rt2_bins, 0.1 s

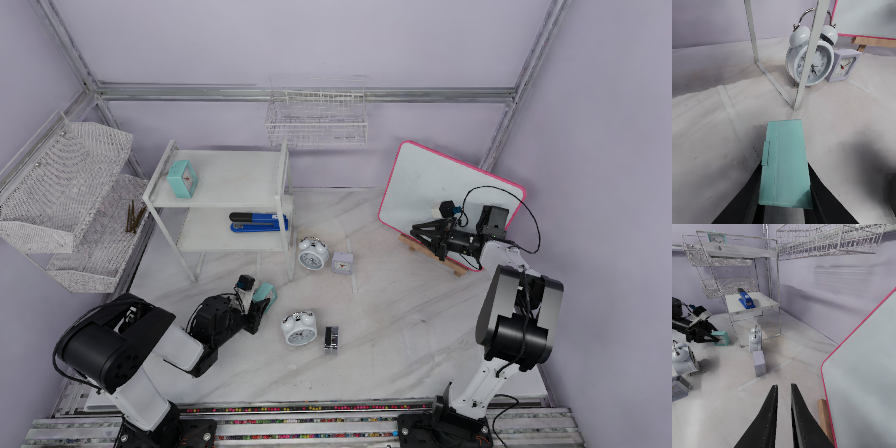R 421 -279 195, 49 85 -21, 87 -50 0, 12. L 312 133 38, 76 -48 -45, -51 -86 6, 31. Camera -124 -47 879, 64 -3 -77, -2 -100 1

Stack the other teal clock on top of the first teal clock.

0 128 128 128 128 128 128 220 128 128 135 128 127 128 255
